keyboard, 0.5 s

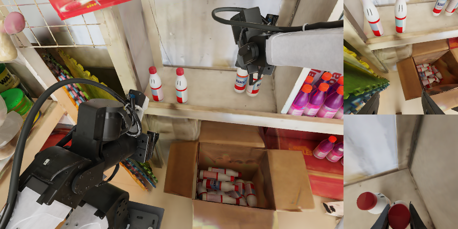R 233 403 530, 44 59 67, 84 -2 -53, 24. L -109 425 300, 30 64 71, 92 0 -39, 56. Camera 1043, -7 76 64, 100 10 0

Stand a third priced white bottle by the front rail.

R> a21 f3 s10 k1 q21 x11
